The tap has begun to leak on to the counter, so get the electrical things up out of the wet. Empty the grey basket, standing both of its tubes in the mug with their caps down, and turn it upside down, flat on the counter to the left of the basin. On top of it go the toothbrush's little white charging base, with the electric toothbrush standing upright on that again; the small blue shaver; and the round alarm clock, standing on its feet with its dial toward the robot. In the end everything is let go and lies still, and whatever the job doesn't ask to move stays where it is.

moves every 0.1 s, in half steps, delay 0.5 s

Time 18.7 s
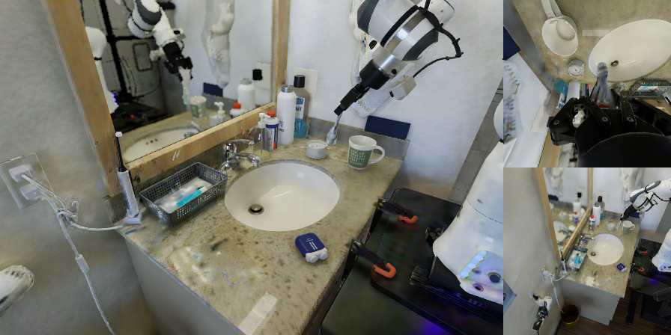C531 R574570459455583533439498421055e620447350

R571482535
R565486534504502499490
R557490532
R551492531
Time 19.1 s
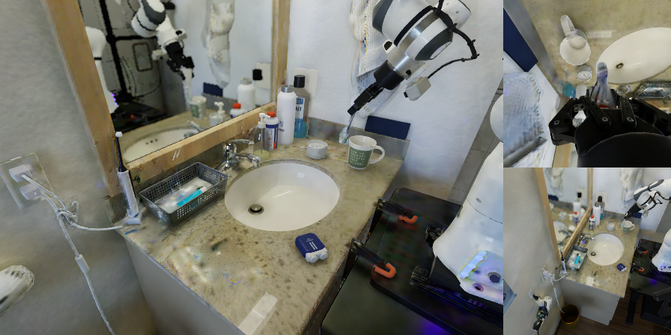C531 R586571462456583535436498423055e621447350

R549494530503500498490
R543496529
R536496526
R532494524
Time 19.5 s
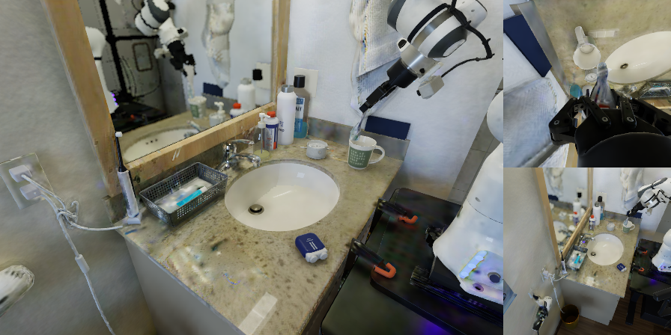C531 R597570465456582537433498426055e623447350

R530494524
R529494522503498498490
R530494521
R525492520
